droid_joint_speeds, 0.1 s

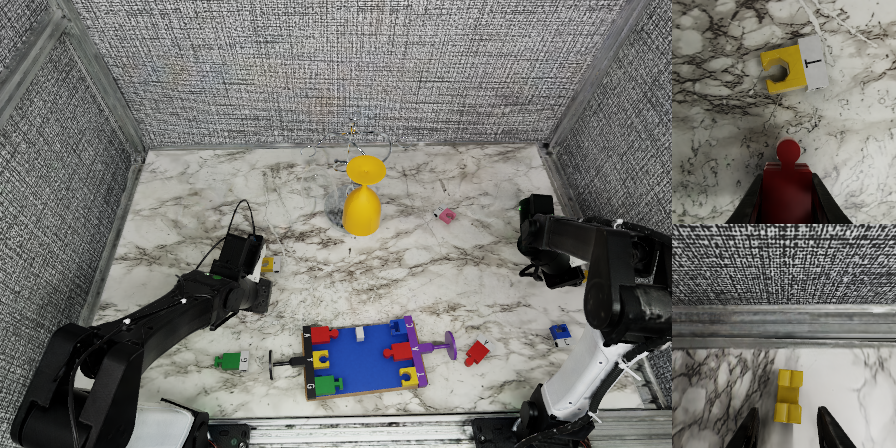R joints -9 107 59 -33 45 78, 313 -476 41, -1 -73 -69, -100 1 0, 39. L joints -19 81 37 -20 -3 -7, 287 214 37, 42 -8 -90, -20 -98 0, 30. Camera -92 49 844, 57 -1 -82, -2 -100 0

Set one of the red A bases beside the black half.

[0.00, 0.00, 0.00, 0.00, 0.00, 0.00, 0.57, -0.24, 0.07, -0.25, 0.34, 0.13, 0.23, 1.00]
